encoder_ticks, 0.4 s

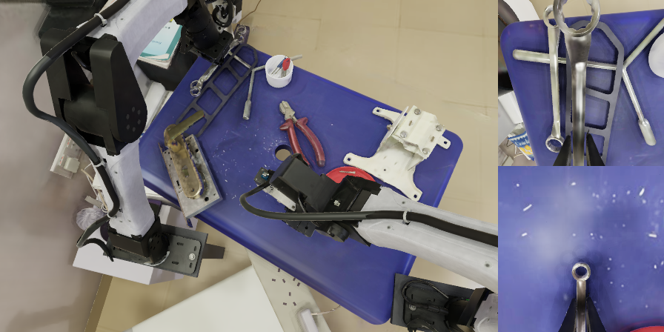R joints 66 102 57 -27 -1 -5, 147 27 17, 11 30 -95, 94 -33 1, 8. L joints -5 124 106 -65 3 18, 447 262 77, 12 -5 -99, -39 -92 0, 13. Camera 33 35 664, 27 16 -95, 20 -97 -10
2795,3207,2699,1740,2040,1994,8,1989,3460,3256,1307,2081,2248,13

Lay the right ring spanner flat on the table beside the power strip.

2797,3208,2693,1746,2033,1994,0,1989,3460,3256,1307,2081,2248,0
